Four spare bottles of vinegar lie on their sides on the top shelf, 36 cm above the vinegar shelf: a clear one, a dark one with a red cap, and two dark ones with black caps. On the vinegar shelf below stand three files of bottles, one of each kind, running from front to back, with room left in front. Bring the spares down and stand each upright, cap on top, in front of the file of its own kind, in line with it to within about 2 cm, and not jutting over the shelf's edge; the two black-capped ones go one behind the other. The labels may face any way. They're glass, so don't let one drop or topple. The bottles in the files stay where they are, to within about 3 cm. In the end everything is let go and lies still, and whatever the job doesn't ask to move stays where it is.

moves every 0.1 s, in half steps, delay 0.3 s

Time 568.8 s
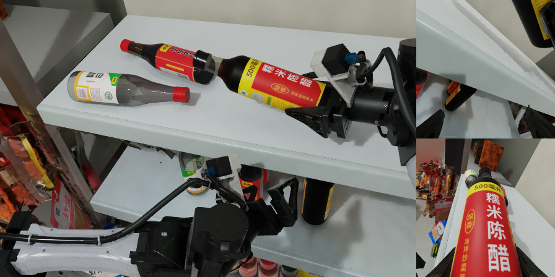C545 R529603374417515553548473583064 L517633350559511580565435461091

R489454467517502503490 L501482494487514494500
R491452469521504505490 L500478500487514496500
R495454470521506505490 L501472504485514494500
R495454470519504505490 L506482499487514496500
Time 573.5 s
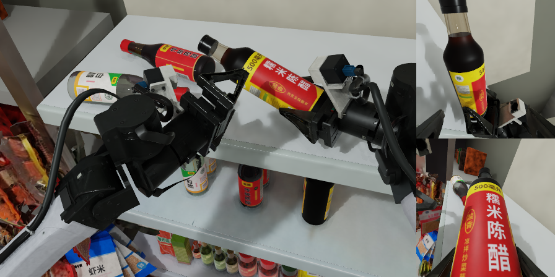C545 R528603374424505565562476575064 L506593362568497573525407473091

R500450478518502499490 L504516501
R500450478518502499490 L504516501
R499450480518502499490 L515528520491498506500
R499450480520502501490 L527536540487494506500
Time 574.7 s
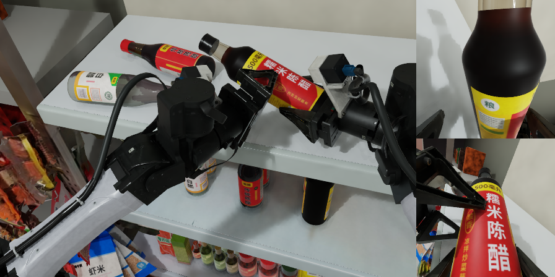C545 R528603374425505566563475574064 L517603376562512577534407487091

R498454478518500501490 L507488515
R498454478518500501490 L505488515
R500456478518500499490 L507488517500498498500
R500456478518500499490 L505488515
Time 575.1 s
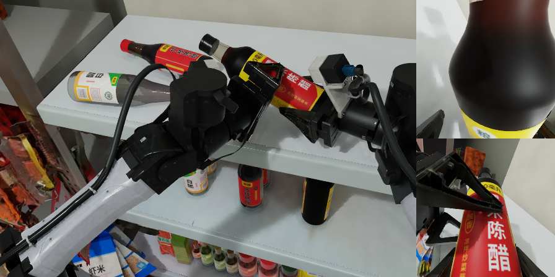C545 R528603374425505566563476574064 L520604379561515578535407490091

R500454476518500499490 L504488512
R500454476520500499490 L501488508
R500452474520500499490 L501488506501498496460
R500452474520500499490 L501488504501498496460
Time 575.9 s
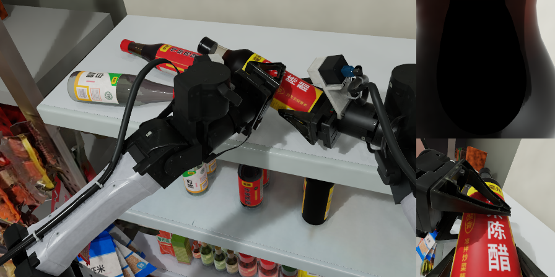C545 R527604373424506565562477575064 L522602380563513577532406489064

R500444478522502500490 L495506505498494502490
R502444477522502500490 L495506505498494502490
R503444479522502498490 L495506505498494502490
R503444479522502498490 L493506505498494502490
R500444478522502500490 L495506505498494502490
R500444478522502500490 L495504505498494502490
R502444477522502498490 L495506505498494502490
R503444479522502498490 L495504505498494502490
R503444479522502500490 L495506505498494502490
R502442477522502500490 L495504507498494502490
R500444478522502498490 L495504505498494502490
R500442478522502498490 L495504505498494502490
R502442477524502500490 L495504507498494502490
R503442479524502500490 L495502507500494502490
R503442479524502498490 L495502505500494502490
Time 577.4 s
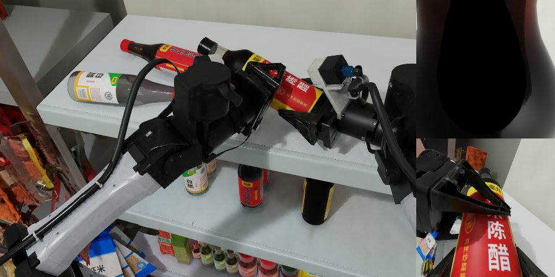C545 R527604373424506564562478575064 L522602380563513577532406490064

R502442477524502498490 L495502507500494502490
R500442478524502500490 L495502507500494502490
R500442478524502500490 L495502507500494502490
R503442479524502498490 L495502507500494502490
R503442479524504498490 L495502507501494504490
R503442479524502500490 L495502507500494502490
R503442479524502500490 L495502507500494502490
R503442479524502498490 L495502507500494502490
R500442478524502498490 L495502507500494502490
R500442478524502498490 L495502507500494502490
R502456488518504499529 L488482502504494497490
R506472497512504498529 L482460499507494493490
R505490505506506497524 L473440494512494486490
R506532523488506498500 L467388483521498470490
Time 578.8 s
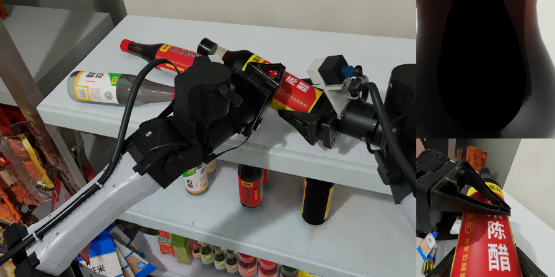C545 R527603373424505564562477575068 L522602380562514577533406490064

R508548533481506497500 L455362473526498463490
R512558535477506498500 L450356470528500461490
R509552529481506497500 L450356470526500461490
R509546527483504497500 L452362467526502463490
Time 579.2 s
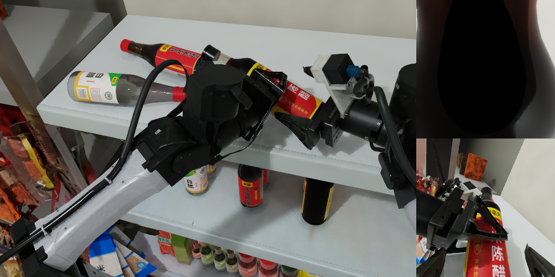C545 R527600371424502564562473574091 L523608382559520578539408495064

R509540527486504498500 L452370467525502466490
R522534511489504498500 L454372469523502468490
R536530494491504497500 L456374469523502468490
R548522472493502497500 L446378468530496471490
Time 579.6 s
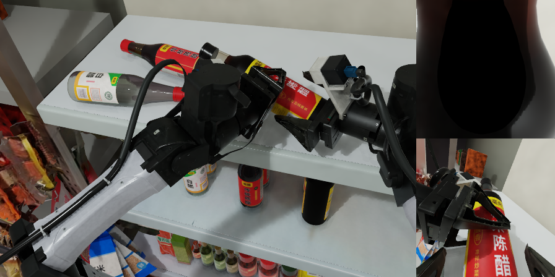C545 R528602372424505565562476574091 L522606382559518579537407494064

R551510455497498496500 L434380470535492476490
R537508464497492496500 L430384471535490478490
R514480463498488500500 L424398448534494482490
R499448458501488504500 L427410427532500485490
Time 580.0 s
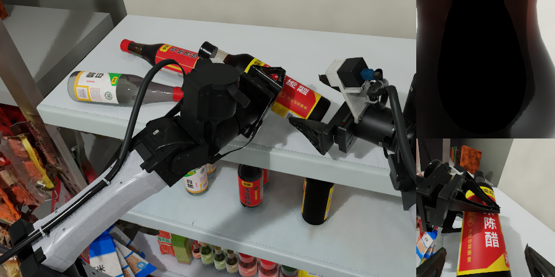C545 R537603368428506569567478571091 L521604382558515580536407491064

R498430454501490508500 L426416411532504487490
R499454472497492509500 L434412432528502483490
R497466492489492510500 L434422430528502483490
R498470511486494511500 L437438423526504488490
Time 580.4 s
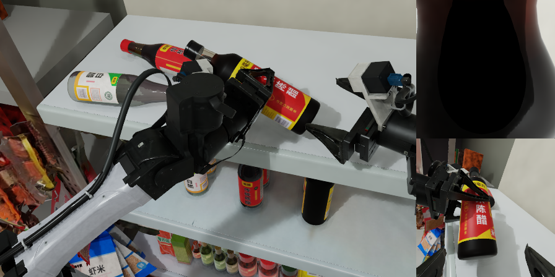C545 R538596360426503567565475572091 L516602375557510582539409483064

R499462520486496511500 L441452412527508491490
R495472531487496510500 L448466421527508493490
R490480540487496508500 L451484435526504498490
R489486546489500506500 L458500444525500502490
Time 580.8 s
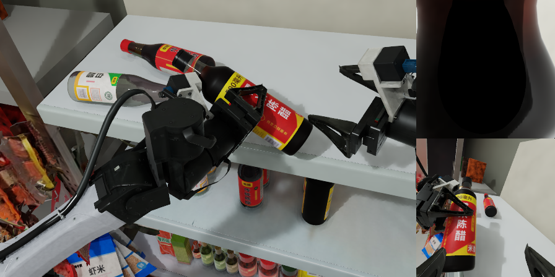C545 R537588357424501565563477575091 L512602363561505579541413474064

R499492545490504504500 L464486465520498497490
R495500554490506504500 L469492475520496497490
R488502563490506504500 L472500478520496497490
R481504572490504504500 L477518469521498503490
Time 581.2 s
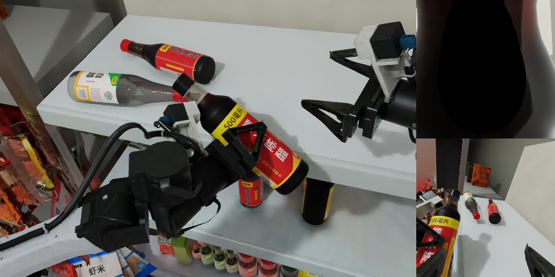C545 R534584360420501560558481579091 L510610352566504575547420463064

R493506566490508502500 L476504480516498501490
R487512571490508502500 L483508485516496501490
R478516577490508502500 L486512490516494499490
R469516580490506502500 L491526485519496503490
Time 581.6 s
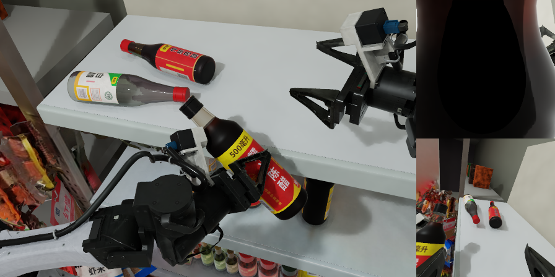C545 R530583367418501557556483581091 L511620347566503575554429455064

R479514568490510500500 L490512491515496504490
R478518573490510500489 L497512492515496506490
R470518574494510499489 L501512496515496504490
R459522582494508499494 L511530494515496508490
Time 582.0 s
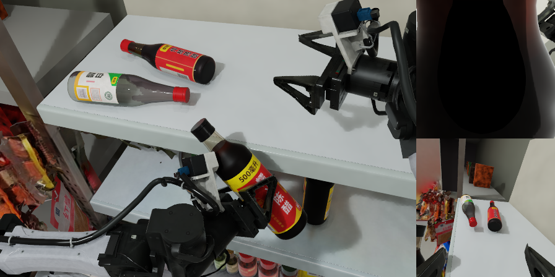C545 R524586377417503556555486583089 L513631345564502577562439450064

R470526574490508500500 L511526494513498508490
R468528574490510500500 L513526494514500510490
R461526573492510499500 L513524496513498508490
R452528579494508499500 L516534497516498510490
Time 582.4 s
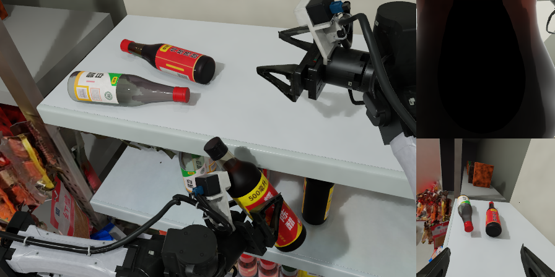C545 R518588385416503555554487583081 L516642344562503578569451447064

R463530571492510499500 L514524498513498508490
R461534573491510497500 L514526502514500510490
R456532574492510499500 L517524507513498508490
R448534580494508499500 L522534511514498512490
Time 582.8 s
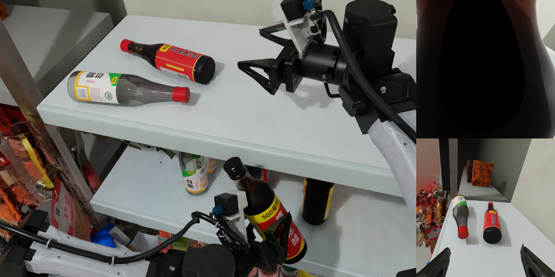C545 R510591394416504555554488583081 L519654344561504579575463445064

R462536567491508497500 L518520509512498510490
R462538565491510497500 L518522511512500510490
R459530561494510499500 L520520511509502507490
R455530560496508499500 L522528513510502509490
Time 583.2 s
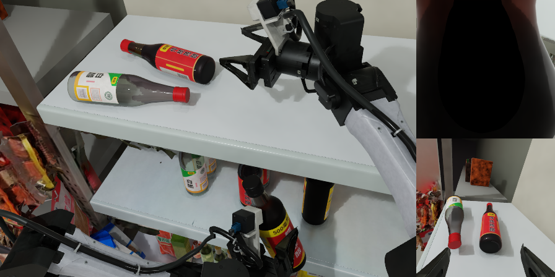C545 R503595402416505555554490584081 L521665344559506580579477443064

R461536561494508499500 L522528509510504509490
R467536556494508499500 L519512507507504505490
R471530547494508499500 L515500508506504501490
R474526541494508499500 L513492508503502495490
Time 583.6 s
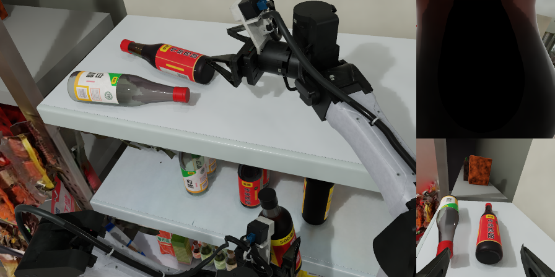C545 R496597408417504555554490583081 L524676346558509581581489443064

R478522538494508499500 L511488508503502493490
R480524536494508499500 L511484506503502493490
R482524535495506497500 L511480506503502491490
R483526533495506497500 L511480506503502491490
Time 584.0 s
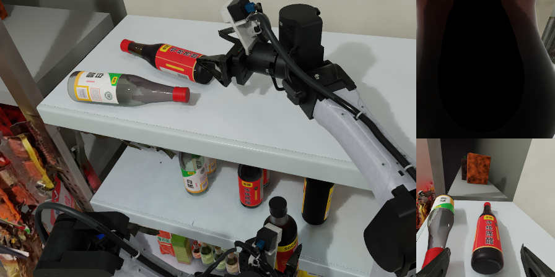C545 R493599411417504556555491583081 L524681347558512580581497442064

R483526533495506497500 L511480506502502489490
R481526532495506497500 L511480506502500489490
R485524529495506497500 L511474504500500490490
R488520526496506499500 L509468505500500488490
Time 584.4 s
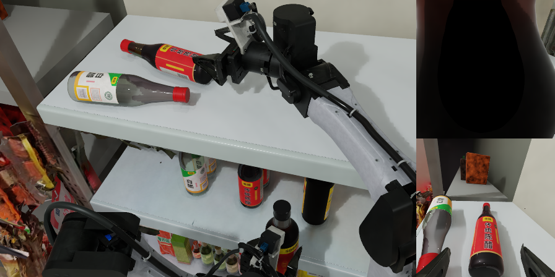C545 R492600413417504556555491583081 L525684348559512580581500441064

R492518524496506499500 L509462505499500484490
R491520522495506497500 L511458504501500482490
R491522522495506497500 L509458503501500482490
R491522522495506497500 L509460503501498482490
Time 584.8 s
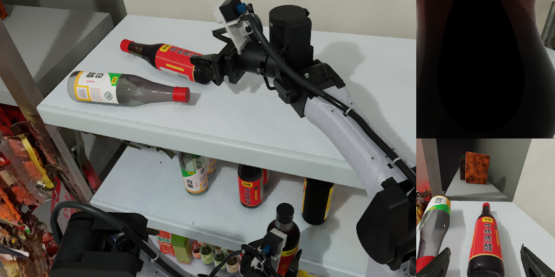C545 R491600414417503556556491583081 L525686348559514580580502441064

R491522522495504497500 L507464505499498484490
R493522521495504497500 L509462503499498484490
R491522522495504497500 L507462503499498484490
R491522522495504497500 L509460503499498482490
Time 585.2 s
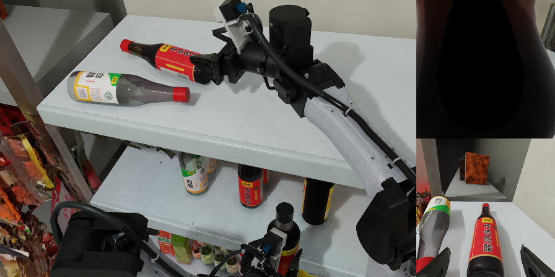C545 R491600414417503556556491582081 L525685348559513580580502440064

R493522521495504497500 L509458505499498482490
R491522522495504497500 L509458505499498482490
R491522522495504497500 L509458503499498482490
R491522522495504497500 L509456503499498480490
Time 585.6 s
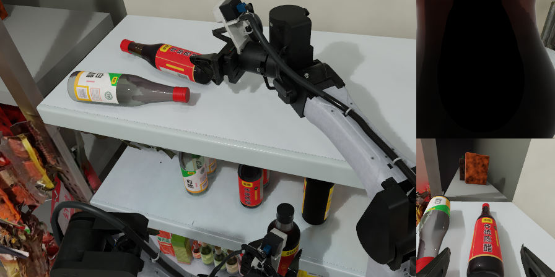C545 R491600414417503556556491582081 L525686348559514580580503440064

R491522522495504497500 L509456505499498480490
R491522522495504497500 L509456505499498480490
R493520517495504497500 L509456503499498480490
R498512511 L509456503501498480490
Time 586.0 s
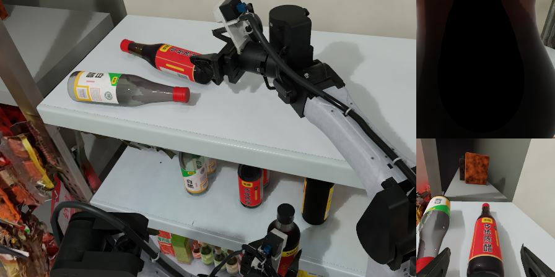C545 R490601415418504557556491582081 L525686348559514580580503440064

R501504504 L509456503499498480490
L509456505499498480490
L509458503499498482490
L509456505499498480490
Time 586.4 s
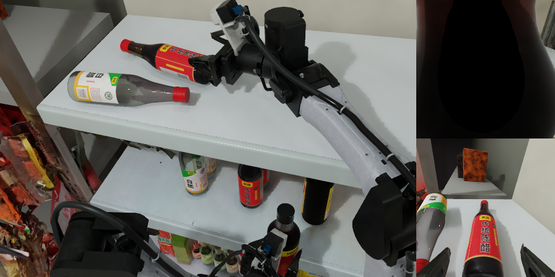C545 R490603416418505557557492582081 L525686348559514580580503440064

L509456505499498480490
R491510506497502494500 L532446519500492476490
R484518511496502488500 L555436536500486474490
R480522513498502488500 L566428542499484472490
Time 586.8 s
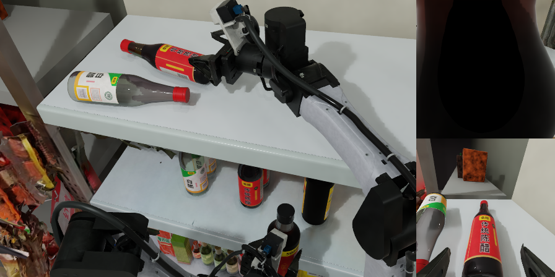C545 R490603417419506558557492582081 L525686348558514580580503441064

R479528518498502486500 L577418548501486467490
R479532520496502487500 L578420556501486467490
R477532520498502486500 L581428564501488471490
R474536525495502485500 L572436567504494473490
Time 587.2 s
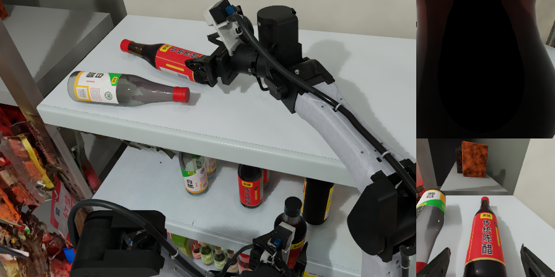C545 R487606418419512558557493582081 L531685353553513584584502446064

R470542527495502483500 L566442570506500473490
R470540527495500485500 L555448560508502476490
R474538527498500486500 L548452547509504478490
R481528521500500490500 L542456523507508481490
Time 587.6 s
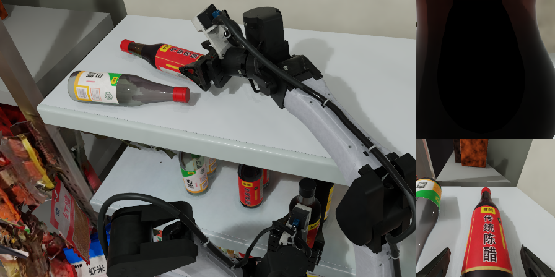C545 R482612421421521557557493582081 L539686364547512587588499453064

R486520516501500494500 L539460514505508481490
R491512510501500496460 L532468507503508483490
R493508505502500498460 L527472504504508487490
R494508503502500498460 L523484502503508491490
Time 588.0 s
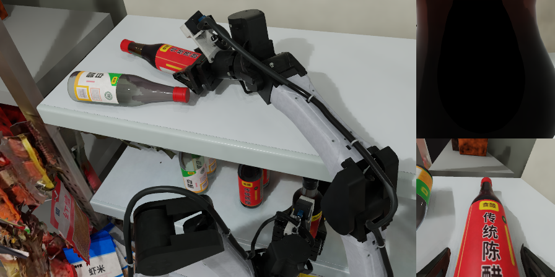C545 R478617425422527557557492582071 L541691369548514587588502452064

R496510503502500498460 L520498501500508498490
R496510503502500498460 L518496501500508498529
R498512502 L519496503499506496529
R499484494508498501490 L519498503499506496523
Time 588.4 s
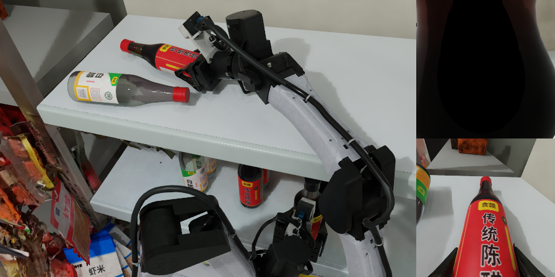C545 R478617425423527557557491582060 L542691369548513587587502451066

R502454486513496506490 L519498503499506496500
R503442481517496507490 L517494503499506496500
R508414472522496513490 L514490500501506496500
R510386464529494515490 L512490496499506496500
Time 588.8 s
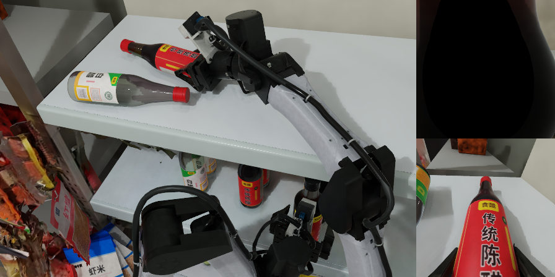C545 R478617425423527557557491582060 L542693369548514587587502451091

R515360455534494521490 L509490492499506496500
R515362455534494521490 L509490492499506496500
R515364455534494521490 L509490494499506496500
R515366453532494519490 L508490497499506496500
R522352440534492525490 L493490481499506496500
R522352440533492525490 L492490479499506496500
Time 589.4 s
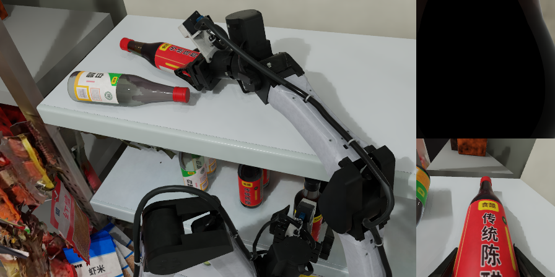C545 R478616425422526558557490581060 L542693369548514587587502451091

R522358440532492523490 L495490483499506496500
R524362435528492520490 L501484492499504494500
R524362435530492519490 L501484494499502494500
R524360435530492519490 L501484494499502494500
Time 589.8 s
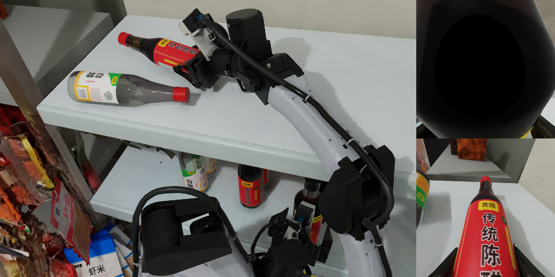C545 R478615426422523558558490581060 L541693368549515586587504450091

R524360435530492519490 L503484493499504494500
R524360435530492521490 L503484493501504492500
R524360435530492521490 L503484493501504492500
R524362435530492519490 L503484493499504494500
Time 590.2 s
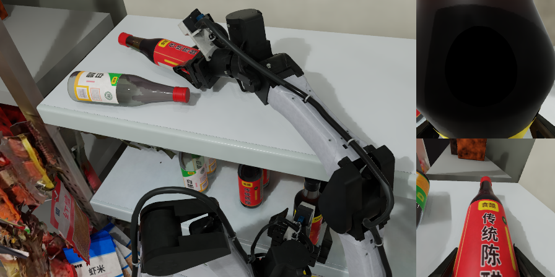C545 R478615426422523558558490581060 L541694368548515586587504451091

R526360435530492519490 L503488493
R526358435530492519490 L503488493499504494500
R526358435532492519490 L503484493501504492500
R524358435532492519490 L503484493501504492500
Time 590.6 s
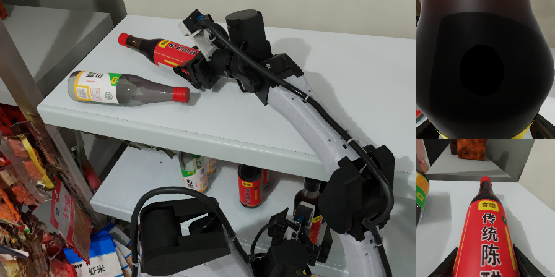C545 R478615426422523558558490581060 L541693368548515586587504451091

R500500500500500500490 L500500500500500500500
L500500500
R500486498
R499478496507498505490 L504496497
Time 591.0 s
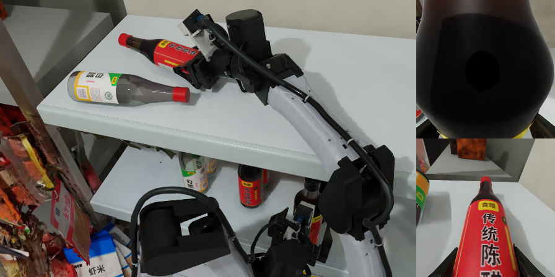C545 R478617426422525558558491581060 L540693368548514587587503451091

R499478496507498505490 L504494497
R499478496507498503490 L506494497
R513460482511498506490 L506496499
R527440469516496510490 L506496499
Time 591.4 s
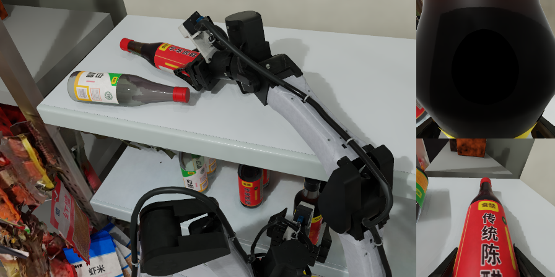C545 R478617426422525558558491581060 L540693368547515587588504452091

R547430452518496509490 L503496495
R564418431520494509490 L501496492
R560416435520494509490 L501496492
R566408430524494510490 L488496476
R570398420529492514490 L475496461
R566394418528492512490 L475492461497502496500
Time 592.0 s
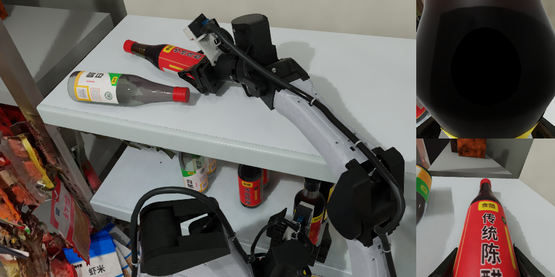C545 R482617423422525558558491581060 L540693368547515587588504452091

R569384412531490513490 L472478456499500492500
R550384423533490513490 L481478469498498490500
R556374410535488515490 L475480460498500490500
R543376418535488515490 L479486473499498492500
